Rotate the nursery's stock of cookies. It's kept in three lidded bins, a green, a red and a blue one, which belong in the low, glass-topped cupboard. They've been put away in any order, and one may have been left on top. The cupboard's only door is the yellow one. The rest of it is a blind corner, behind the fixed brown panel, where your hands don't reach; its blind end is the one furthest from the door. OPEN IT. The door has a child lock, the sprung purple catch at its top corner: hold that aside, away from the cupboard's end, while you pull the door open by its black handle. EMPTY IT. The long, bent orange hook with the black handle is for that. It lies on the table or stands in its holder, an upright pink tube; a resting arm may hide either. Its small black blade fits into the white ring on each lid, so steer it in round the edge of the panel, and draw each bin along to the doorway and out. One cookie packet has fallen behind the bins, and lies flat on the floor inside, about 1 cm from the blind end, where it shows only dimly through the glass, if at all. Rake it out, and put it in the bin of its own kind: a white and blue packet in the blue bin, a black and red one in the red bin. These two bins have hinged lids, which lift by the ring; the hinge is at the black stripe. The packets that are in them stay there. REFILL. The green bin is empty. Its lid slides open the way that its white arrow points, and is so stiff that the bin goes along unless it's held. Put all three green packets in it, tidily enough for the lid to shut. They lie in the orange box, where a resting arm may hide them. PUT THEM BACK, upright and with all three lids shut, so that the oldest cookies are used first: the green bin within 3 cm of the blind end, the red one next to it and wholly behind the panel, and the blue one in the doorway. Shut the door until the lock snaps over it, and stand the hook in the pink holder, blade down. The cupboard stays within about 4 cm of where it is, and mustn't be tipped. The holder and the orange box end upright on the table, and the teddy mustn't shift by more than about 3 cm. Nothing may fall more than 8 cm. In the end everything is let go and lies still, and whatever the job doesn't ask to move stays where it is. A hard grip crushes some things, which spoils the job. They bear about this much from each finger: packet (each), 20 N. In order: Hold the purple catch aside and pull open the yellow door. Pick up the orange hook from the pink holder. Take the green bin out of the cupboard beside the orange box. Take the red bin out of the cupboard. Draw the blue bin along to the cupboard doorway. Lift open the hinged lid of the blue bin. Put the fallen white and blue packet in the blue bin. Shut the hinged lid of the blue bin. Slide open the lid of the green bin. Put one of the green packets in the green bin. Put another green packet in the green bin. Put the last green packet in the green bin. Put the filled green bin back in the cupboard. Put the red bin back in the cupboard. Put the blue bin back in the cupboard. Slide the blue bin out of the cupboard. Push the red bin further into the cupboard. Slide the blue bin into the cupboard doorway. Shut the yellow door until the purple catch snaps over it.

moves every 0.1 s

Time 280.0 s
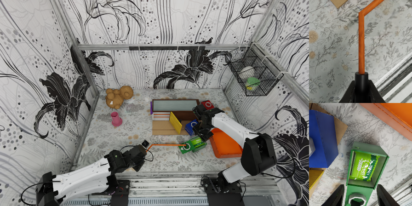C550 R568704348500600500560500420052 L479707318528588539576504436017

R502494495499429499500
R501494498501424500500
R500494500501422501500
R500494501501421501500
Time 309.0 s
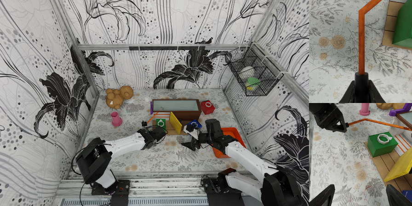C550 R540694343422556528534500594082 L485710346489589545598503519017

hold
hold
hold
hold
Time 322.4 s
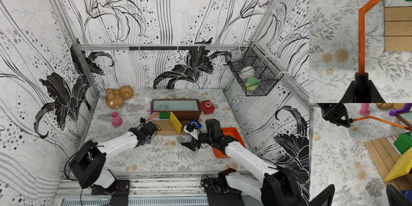C550 R540694343422556528534500594082 L480709352496588547600504500017

L519501513498516497490
L519501513498516496490
L523501514497516496490
L527500515497516496490
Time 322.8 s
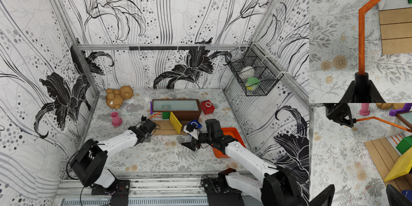C550 R540694343422556528534500594082 L481709356500588547600505492017

L532500515497516497490
L532501515497516497490
L530501516498516497490
L527501518498517497490
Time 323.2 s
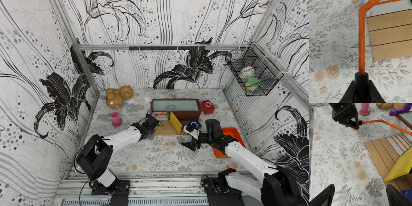C550 R540694343422556528534500594082 L486709360504588547598505483017

L525501519498518496490
L526501520497518496490
L528501520498518496490
L530501520498518497490
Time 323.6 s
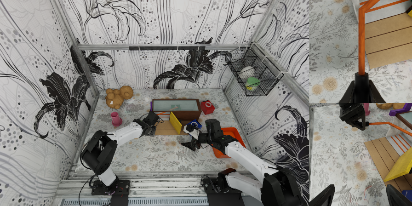C550 R540694343422556528534500594082 L490709366508589545596505473017

L530502519498517497490
L530502519498516497490
L529502517498515496490
L528502516498514496490
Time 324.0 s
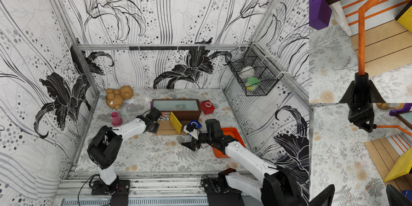C550 R540694343422556528534500594082 L495709371512589544593505464017

L526502514498512496490
L526502513498511496490
L525501511498511497490
L525501511498510497490
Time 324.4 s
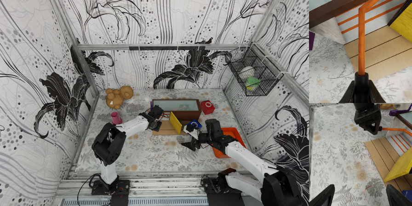C550 R540694343422556528534500594082 L499709375515589542591504459017

L521502508499509497490
L520502508499508496490
L520502508499508496490
L521502509499508496490
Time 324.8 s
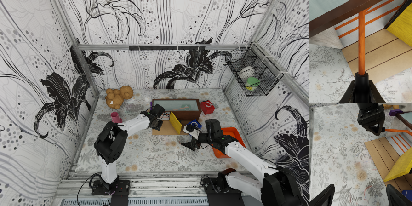C550 R540694343422556528534500594082 L501709376516589542590505456017

L521502508499508496490
L519502507499507496490
L516502506499506496490
L514502504499506496490
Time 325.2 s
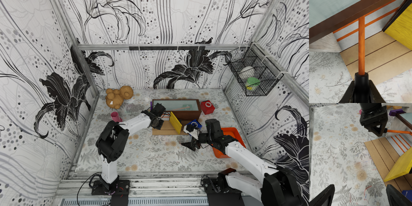C550 R540694343422556528534500594082 L503709377517589541589505455017

L511501503499505496490
L509501501499505496490
L509501501499505496490
L510501500499505496490
L510501500499505496490
L511501500499505496490
L511501500499505496490
L511501500499505496490
L510501501499505497490
L509501501499504497490
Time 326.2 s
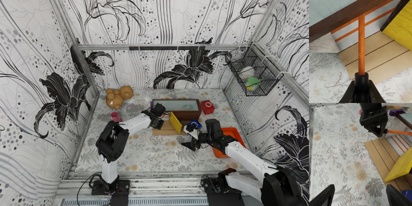C550 R540694343422556528534500594082 L503709377518590541588503453017

L507501502500503497490
L505500502
L503500502
L502500502
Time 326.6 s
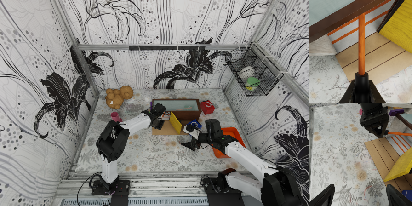C550 R540694343422556528534500594082 L505709377521589540587502451017

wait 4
L498499500
L497498499
L494497497
L492496495
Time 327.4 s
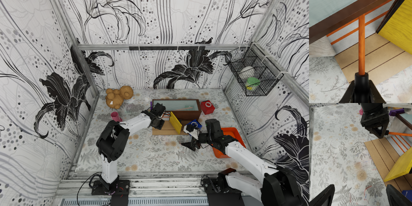C550 R540694343422556528534500594082 L505710378522589540587501451017

L491496494
L490495493
L492493494
L494491496
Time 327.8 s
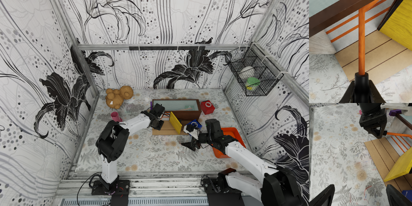C550 R540694343422556528534500594082 L504710377521590539587501450017

L494489496
L494488496
L495487497502498499490
L495490497
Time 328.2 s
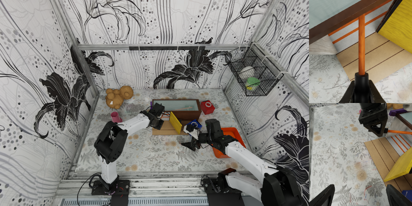C550 R540694343422556528534500594082 L504708377523588541587500450017

R505502504498501498500 L492493496
R511503509496503496500 L489495495
R519501520495507494507 L483496493500496501490
R525496530496509493507 L479496493500494501490
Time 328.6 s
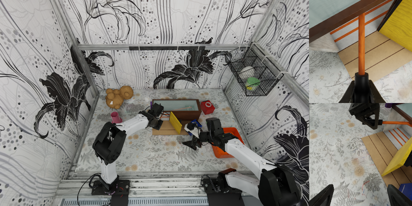C550 R544695347426560529539504592086 L502707376522589541587500451017

R526494532497510493500 L478495494500494501490
R527495533497510493500 L475497492500492501490
R526496532496510493500 L472499489500490501490
R528496535496511494500 L470501486500488501490
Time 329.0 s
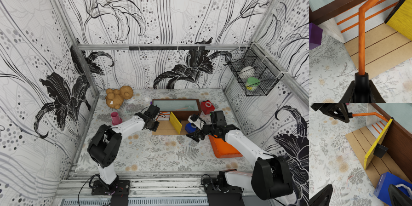C550 R552694358433565535550505586088 L496708372520589540589500455017

R520496525497508495500 L478499491501489500490
R521496524497508496500 L482498494502489500490
R523495526496509496500 L484498494502488501490
R529494534495512496500 L483500491502487501490
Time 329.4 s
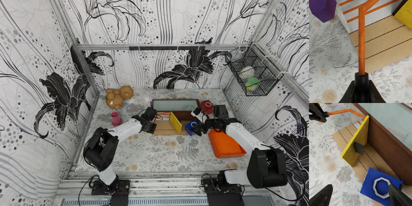C550 R559693368439569539559506581088 L491709369518590541592499461017

R521495525497509497500 L486498494502489501490
R521496523496509497500 L487499493502490501490
R524496524495510498500 L487499492502489501490
R531493533494513498500 L485501488502489502490
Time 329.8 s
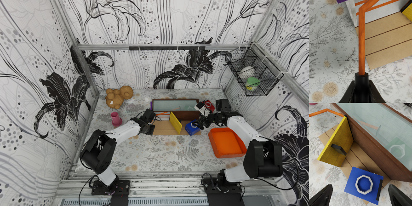C550 R566691376445572542566507574088 L488710366515590541594499467017

R523495524496510498500 L488499492502491502490
R523497521495510498500 L489498493502491501490
R525498521494510498500 L489499492502490501490
R533497530494513498500 L488500489502489502490
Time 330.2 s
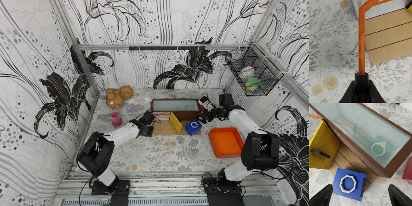C550 R574690385451574545574508567088 L486710364513590542596499472017

R526498523495510499500 L490499492502491502490
R525500521495510498500 L489498493502490502490
R526502523495511498500 L487499491501490502490
R532502530495513497500 L486500488501489502490
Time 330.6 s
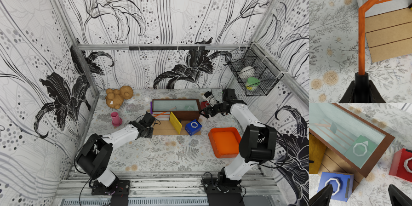C550 R581689393457577547580509559088 L486710362511589543597499477017

R527502523495511498500 L488500490501491503490
R526506523495511497500 L487501489501490503490
R526509525495512496500 L486502489500490503490
R530512532495513495500 L485502487500489503490
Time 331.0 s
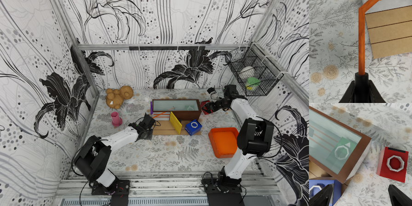C550 R589691402464580548586508550088 L485710359509590544598499482017

R526511525496511496500 L486500490501491503490
R525515524496512495500 L486500489501491504490
R523519526496513494500 L486501488501490504490
R525522533496514493500 L485501487500490504490
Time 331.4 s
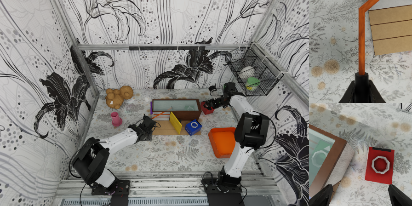C550 R596696410473583548591506540088 L484710356507590544599499487017

R520518526497511495500 L486501489500491504490
R516520526498509495500 L485501489501490504490
R512521528498508495500 L484501488501490504490
R512524534499508495500 L484502486500490504490
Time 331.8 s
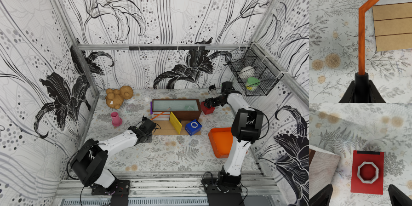C550 R601703418481586547595503532088 L483710353505590544600499491017

R510519525499506496500 L480501481500489504490
R504511513500504498500 L478501474500489504490
R501500507 L475502468501490504490
R500496507 L473502466501490504490
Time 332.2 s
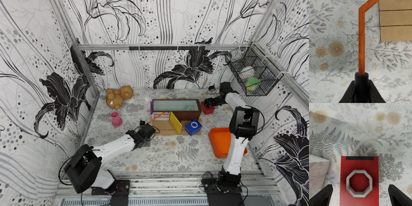C550 R603708421484588546596502528088 L480710346504590544600498496017

R499496506 L472503466501490504490
R499496506 L472504465501490503490
R499496506 L472506467501491503490
R499497505 L472506468502491503490
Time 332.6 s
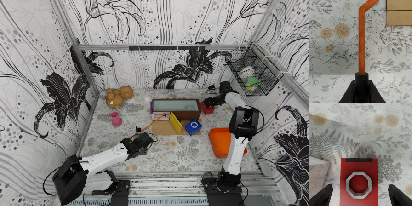C550 R602707422485587547596501528088 L476711335505590544600495499017

R500499503 L473507472502491503490
R500502500 L474507475502491503490
R500504499 L474507477502491503490
R500504499 L474507478502492503490
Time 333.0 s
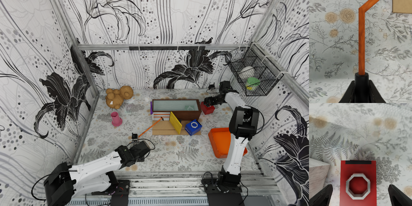C550 R602706423486586548596500528088 L473712326507589545600492501017

R500504499 L469505488503487504490
R500503499 L465504497503484504490
R500503499 L468504503503484505490
R500502499 L470504505502485506490
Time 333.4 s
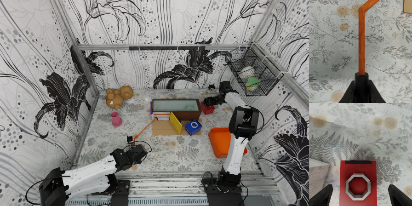C550 R602707423486587548596501528088 L468713324504589546599490510017

L473503506502487506490
L474502506502488506490
L475502505502489506490
L476503504501490506490
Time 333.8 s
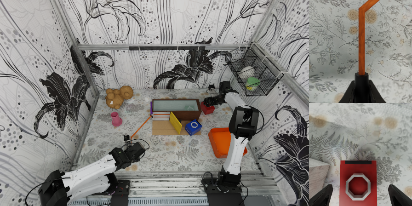C550 R602707423486587548596501528088 L465713326500589546598490519017

L477503504501490506490
L477503504501490506490
L481503502501492506490
L483503500501494506490
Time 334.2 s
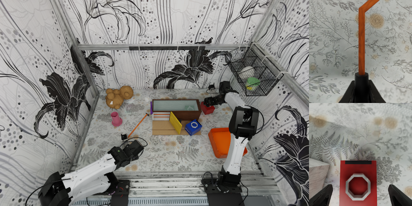C550 R602707423486587548596501528088 L462713328498589546596490524017

L485503499501496506490
L485503499501496506490
L485503499501496506490
L486503499501496506490
L488502499501496505490
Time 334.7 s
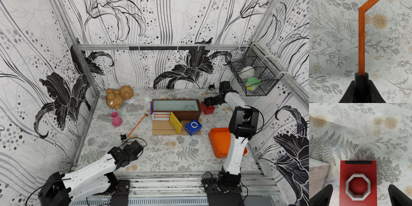C550 R602707423486587548596501528088 L460713328495589546596492526017

L491501499501497504490
L494501499500498502490
L497501499
hold
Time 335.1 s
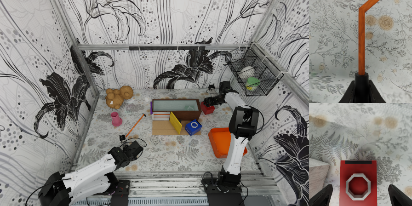C550 R602707423486587548596501528088 L458714328491588546596495528017

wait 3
R499503502
R499505505502500499500
R498515506
R497523507
